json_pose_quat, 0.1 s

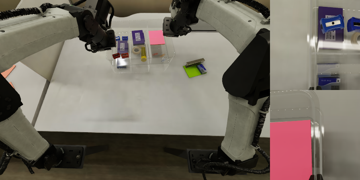R 544 -146 124, 46 13 -88, 6 -99 -12, 2. L 464 134 123, 48 -8 -87, 8 -99 13, 2. Camera 58 -4 544, 40 2 -91, 3 -100 -1
{"right": {"position": [0.544, -0.146, 0.124], "rotation": [0.064, -0.969, -0.015, -0.238], "gripper": 0.002}, "left": {"position": [0.464, 0.134, 0.123], "rotation": [0.055, 0.967, 0.054, 0.244], "gripper": 0.002}}

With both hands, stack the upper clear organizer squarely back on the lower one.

{"right": {"position": [0.552, -0.144, 0.121], "rotation": [0.072, -0.966, -0.010, -0.249], "gripper": 0.000}, "left": {"position": [0.475, 0.133, 0.120], "rotation": [0.057, 0.964, 0.041, 0.256], "gripper": 0.000}}
